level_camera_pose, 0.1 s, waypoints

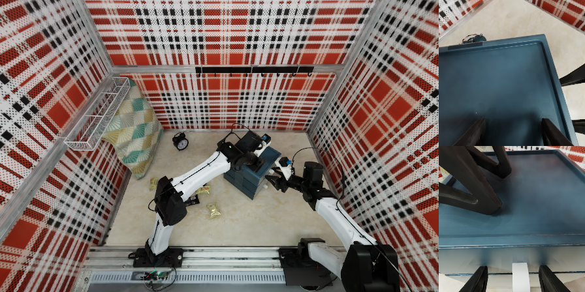R 238 715 429, -69 40 61, 67 3 74, 51. L 170 657 467, 53 73 43, 63 0 -78, 57. Camera 895, 0 77 64, 100 0 0
R560679357431540561567503574051 L542664367553573543563500422057

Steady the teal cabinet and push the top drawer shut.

R561681356430538561566501575052 L539659364549578539562500422057
